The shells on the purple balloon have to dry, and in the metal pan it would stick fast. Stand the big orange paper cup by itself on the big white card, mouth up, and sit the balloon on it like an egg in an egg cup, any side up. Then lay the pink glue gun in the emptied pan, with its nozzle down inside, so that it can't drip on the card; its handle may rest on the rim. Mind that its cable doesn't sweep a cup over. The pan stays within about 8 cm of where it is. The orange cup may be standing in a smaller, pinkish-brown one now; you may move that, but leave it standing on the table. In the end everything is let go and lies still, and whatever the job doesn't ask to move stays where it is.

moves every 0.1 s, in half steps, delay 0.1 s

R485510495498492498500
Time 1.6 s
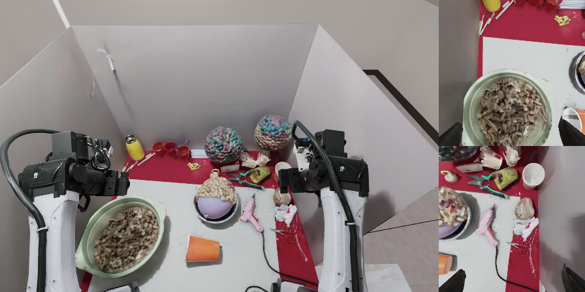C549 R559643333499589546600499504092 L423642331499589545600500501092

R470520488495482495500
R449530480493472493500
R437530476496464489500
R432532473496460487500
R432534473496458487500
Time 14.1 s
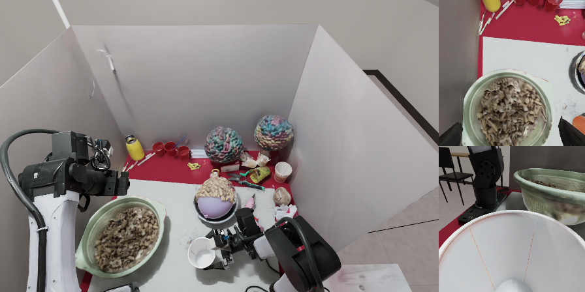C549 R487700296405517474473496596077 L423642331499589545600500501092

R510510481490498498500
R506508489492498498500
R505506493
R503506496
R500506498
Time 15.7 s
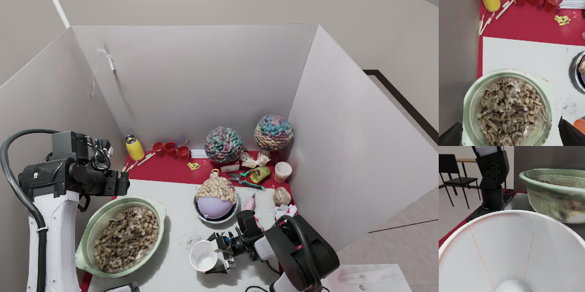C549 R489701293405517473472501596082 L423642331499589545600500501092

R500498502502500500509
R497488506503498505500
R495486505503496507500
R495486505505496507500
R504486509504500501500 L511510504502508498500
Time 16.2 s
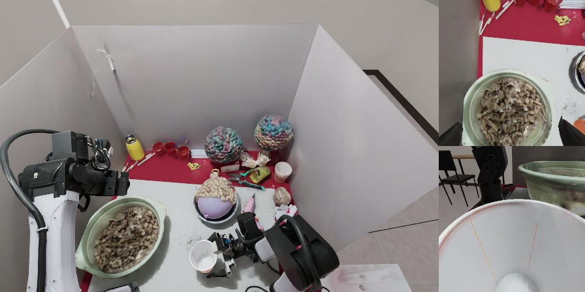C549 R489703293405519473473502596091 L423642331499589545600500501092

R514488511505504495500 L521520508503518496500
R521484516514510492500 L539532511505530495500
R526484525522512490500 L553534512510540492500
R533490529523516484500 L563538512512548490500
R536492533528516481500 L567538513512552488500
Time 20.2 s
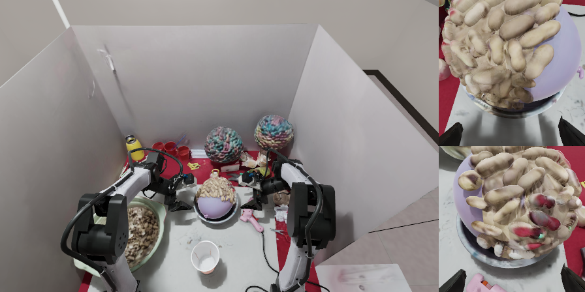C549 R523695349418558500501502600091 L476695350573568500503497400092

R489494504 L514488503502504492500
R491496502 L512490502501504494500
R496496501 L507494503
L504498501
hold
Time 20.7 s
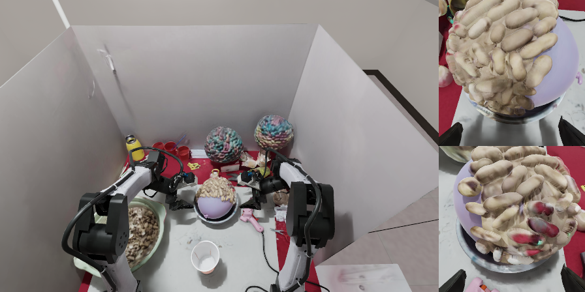C549 R522694349417556499500502600091 L478694350576566500501498400092

hold
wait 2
R489514494 L505514495
R480528490 L510526492
R474538485 L516538489
R476542479490502500500 L518548483494498501500
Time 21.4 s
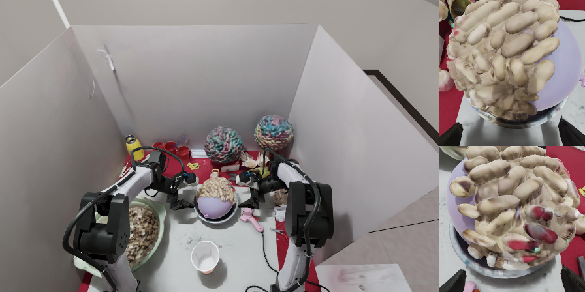C549 R520697350417556500498498600091 L480695351576565501499502400092

R477532481490502500500 L519542485490496500500
R477526483490504500500 L519534485489496502500
R479522482490504500500 L517524487489494502500
R481516480488504500500 L514518489491494502500
R486512479488504500495 L508518489491494502495
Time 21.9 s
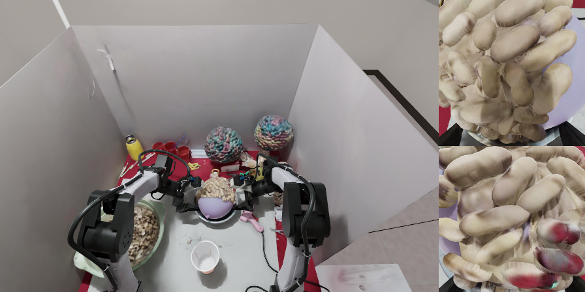C549 R516700351417556500499498600091 L484699350576565500499501400092

R486510479490502500495 L506516491493496503495
R488508477490502500494 L504514491493496503494
R488508477492500500494 L503514493495496503494
R488506477492500500494 L503514493495496503494
R488506475492500500494 L505512493495496503494
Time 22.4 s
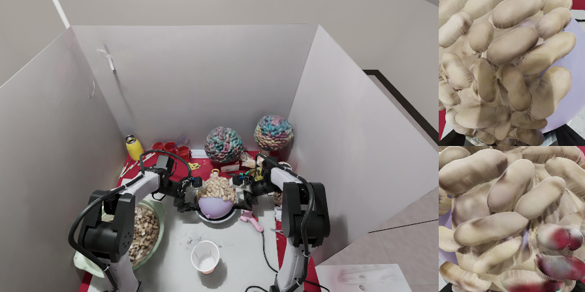C549 R515701351418557501500498600084 L484699349576565499500498400082

R488490475492500500494 L505492495498498502494
R486474475492498500495 L505476497
R486454475493498503494 L504456499
R486436479495498503495 L507432503
R484412487 L508404510511500498500
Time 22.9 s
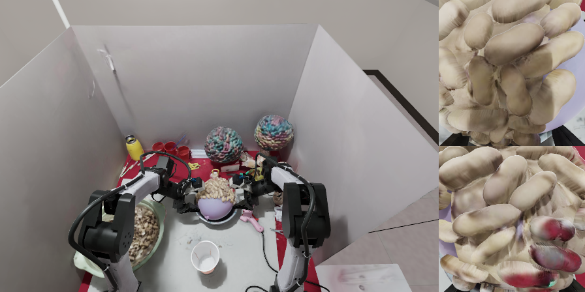C549 R516698349419558498500504600077 L484699347574567495501491400077

R483390493507498505500 L510378514517500497500
R481378490511500506500 L510364514519500496500
R482376488511500506500 L508362510520500494500
R480386476509498506500 L507374497518500493500
R478396467509498506500 L507382487518502493500
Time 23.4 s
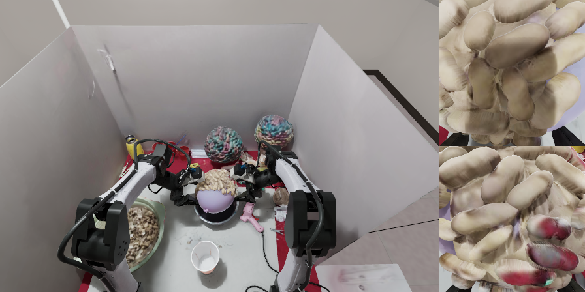C549 R516679349419559500501502600077 L484680347574568496501494400077

R477416459509498506500 L504402478518502493500
R477428453509498506500 L505414474518502493500
R478448455507498507500 L505434474516502493495
R478466457503498507500 L506452477513502494495
R478482457498498508500 L506466479511502494500
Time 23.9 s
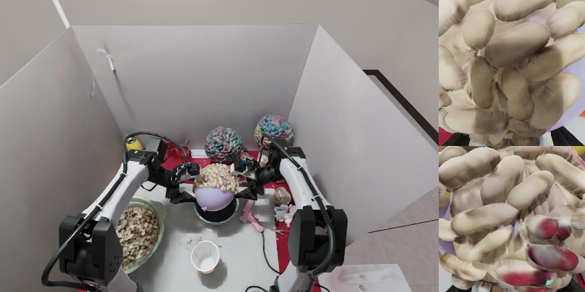C549 R515668345419559505502495600077 L483669343574568500501499400073

R478490457497496507500 L506474477507502493500
R478492455497496507500 L507478475505502493500
R477490461497496507500 L508478479507502493500
R478488467498496508500 L509478485507502493500
R479490472498496508500 L508478489505502493500
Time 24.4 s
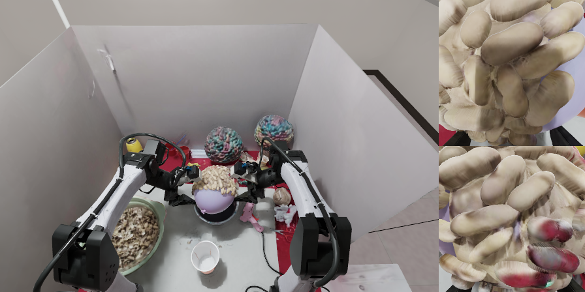C549 R515668342419559505502495600076 L482668340573568501501500400073

R479490472497496507500 L510480492505502493500
R479490472497496507500 L509480494505502493500
R481490474498496508500 L510480492505502493500
R480490476498496508500 L509482494505502493500
R481490480498494508500 L509484498503502493500
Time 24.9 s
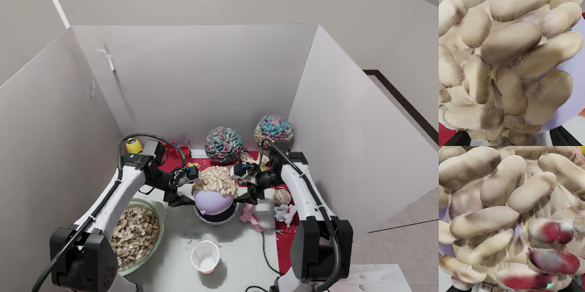C549 R515668341420559506503495600076 L482667339573568501501501400073

R481494484497494507500 L510488500503502493500
R481492484497494507500 L510488500503502493500
R483492484497494507500 L510488500502502492500
R483492484497494507500 L510488500503502493500
R483492484497494507500 L510488500503502493500
R483492484498494508500 L510488500503502493500
R483492484498494508500 L510488500503502493500
R483492484497494507500 L510488500502502492500
R483492484497494507500 L510488500502502492500
R483492484497494507500 L510488500503502493500
R480492466498494508500 L508488481503502493500
R475492448500494508500 L505488462505502493500
R473492428503496507500 L501486443507502493500
R473488419505496507500 L500484437509502494500
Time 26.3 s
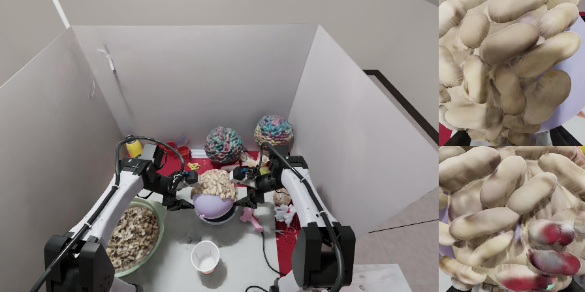C549 R514668335420559506503494600076 L481668334573568502501503400073

R473490409502496509500 L500486427507504493500
R471492405502496509500 L500490425507504493500
R474494424498496508500 L503490443505504493500
R474494422498496510500 L501490441506502491500
R472496415498496512500 L500492435506502491500
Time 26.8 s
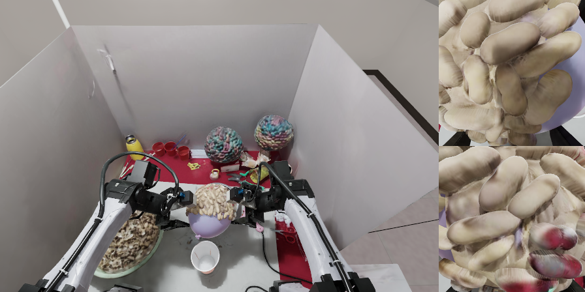C549 R512668321421561511504487599076 L479667319573568505499508400073

R472494423496496511500 L501492441503502493500
R472490421495496513500 L501488441504502491500
R473496419493496513500 L502492439502502492500
R474496424493494513500 L503494443502502492500
R474494432493494515500 L503492452502502490500
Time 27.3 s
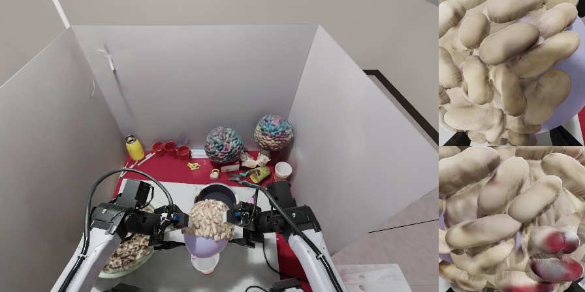C549 R510668306422561515505482598076 L477667305572568508497514401073

R475498440491494515500 L504498460498500489500
R474502442489494514500 L505500462496500491500
R478498455489494514500 L507496473496500491500
R479496459489492516500 L508496479496500489500
R479496463489490516500 L508498481494500489500
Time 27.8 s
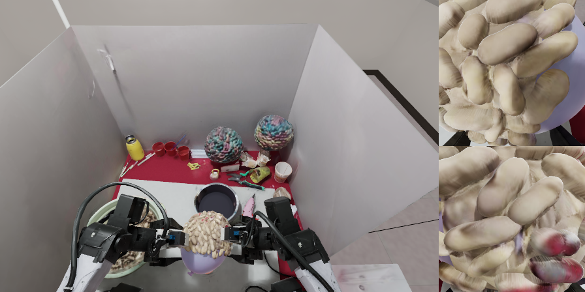C549 R509669299423561518506479598076 L476668298573568510497518402073

R479496463491490515500 L508500481494500489500
R478494465493490515500 L507498483496500491500
R479492470491490515500 L509496487494500491500
R479496472491490515500 L510498490494498491500
R481500474491490515500 L510504492494498491500
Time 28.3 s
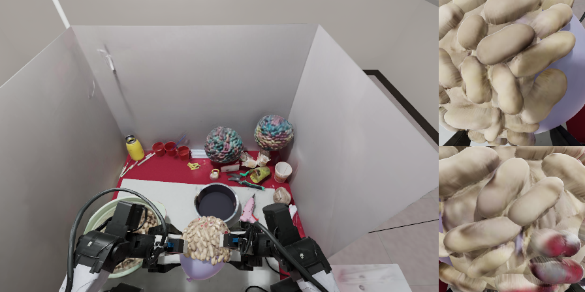C549 R508671296423561518507479598076 L475670295572568510496518402073

R480498476491490517500 L509502494494498489500
R481492480493490517500 L511496498494498489500
R481488482493490515500 L510492500494500489500
R481484484493490515500 L510490502496500489500
R481484484493490515500 L512490502496500489500
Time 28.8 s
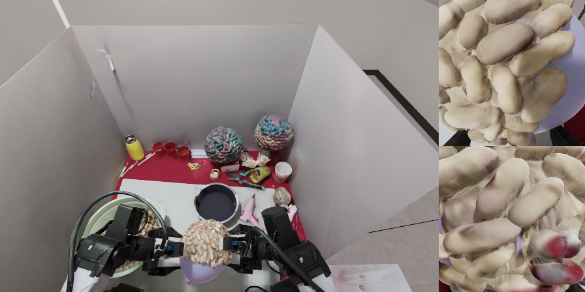C549 R508673295423561518507480598076 L475671294572569510496518402073

R481484484493488515500 L510490502496500489500
R481484484493488515500 L510490502496500489500
R481484484493488515500 L512490502496500489500
R481484484493488515500 L510490502496500489500
R481482484493488515500 L510490502496500489500
R481484484493488515500 L512490502496500489500
R481482484495488515500 L512490502496500489500
R481484484493488515500 L510490502496500489500
R481484484493488515500 L510490502496500489500
R483488484493488515500 L508496502496500489500
R485494483493488515500 L506502499496500489500
R487494483495488515500 L502500500496500489500
R491490484495490515500 L500496500496500489500
R496484487497490516516 L495490503498500489519
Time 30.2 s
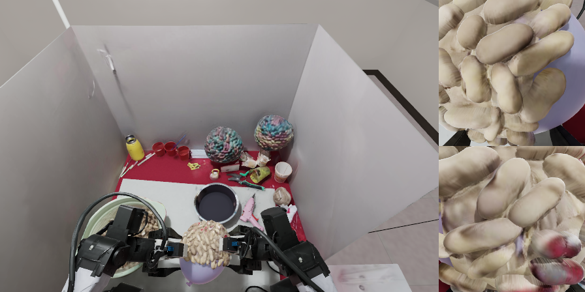C549 R508674294422561517507481598076 L475672293573568509496517401073

R500486488497490516516 L493492503498500491519
R513492498500492512508 L487500506499502494510
R528506512503498507500 L475510512
R539502520506500503500 L468508516502500502500
R542492524510502500500 L464504518505500507500
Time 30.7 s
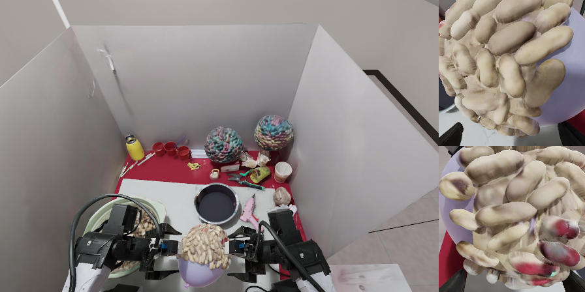C549 R511674290418556508504491600091 L472672294576564508499514401091

R549484534513508496495 L457496524508498512500
R554476545518512493495 L449490531511496516500
R557484554513522486494 L442492538510494522500
R558492560508528481494 L438496539509494526500
R560498558496536479494 L443500534505494527500
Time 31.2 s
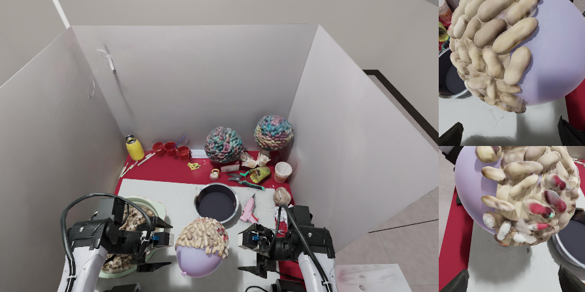C549 R519672295419556516514491599083 L465670300572568514503517402091

R564504557486542477494 L448504527503494527500
R566508558478548475494 L460506515500496520500
R568510558476552475494 L471506505499498516500
R572510559474554475494 L478506500498498512500
R575510557472558474494 L482506501498498510500
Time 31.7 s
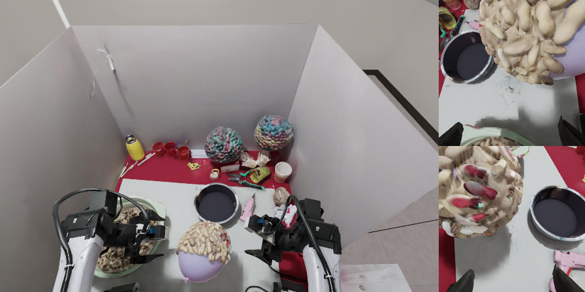C549 R526671303429565528536498593072 L460670304566573517503520402091

R575510557472558474494 L482504501496498509500
R577510557472560474494 L484504499496498509500
R573512557472562476494 L488504500498498508500
R569516556474562477494 L492504500
R555520551474564479495 L494502499
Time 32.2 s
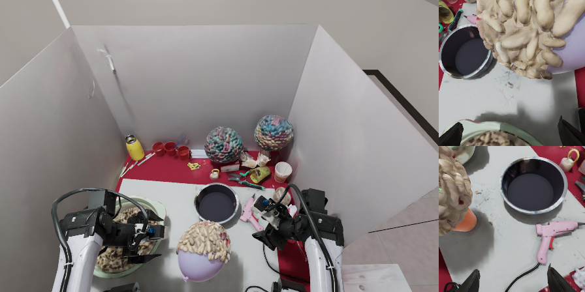C549 R535673313446576536561506579061 L458671304564575516503519402091

R545522549475564481500
R536526546477566483500
R532532545477570483500
R531540543476572485500
R531548539474574487500
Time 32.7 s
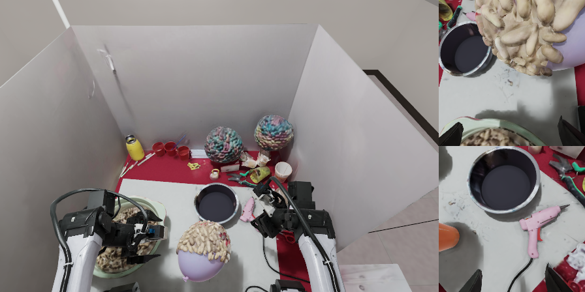C549 R534676321461582541581510558059 L458671304563576516503519402091

R533552539474576485500
R533550541476576485500
R535548541479576484500
R537544542481574482500
R536542546483574482500
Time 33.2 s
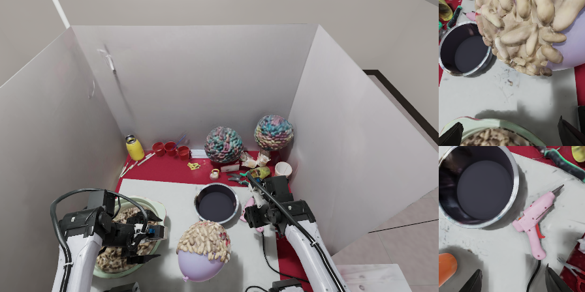C549 R531685326477590536595514526059 L458671304563576516503519402091

R533536549487574481500
R532526555491572482500
R531516561496572481500
R528510566499570482500
R526508564499566482500
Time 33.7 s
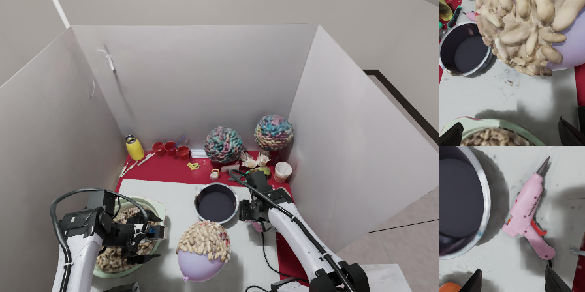C549 R529694331494596526599509491059 L458671304563576516503519402091

R530502557503554484500
R531500551505548485500
R530498544505542485500
R529500542503538484500
R529500540503534484500
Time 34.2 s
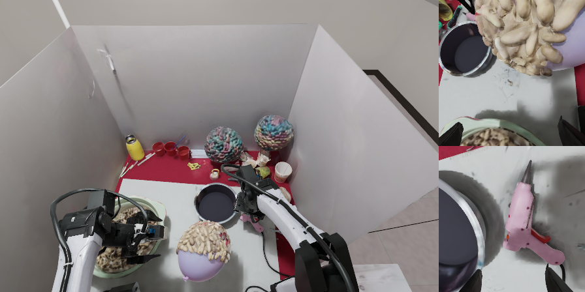C549 R528697336502598521595505468059 L458671304563576516503519402091

R529500542505532483500
R529500542505532483500
R529500540505532483500
R532496537507526485500
R532492533509518485500
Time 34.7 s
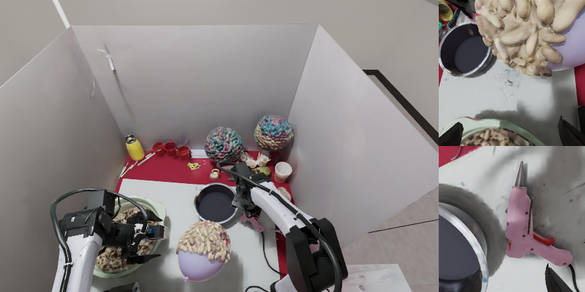C549 R528699338506598517590502455059 L458671304563576516503519402091

R533490531509514485500
R533490531509512485500
R533490531509510485500
R533490529509510485500
R530492524507508485500
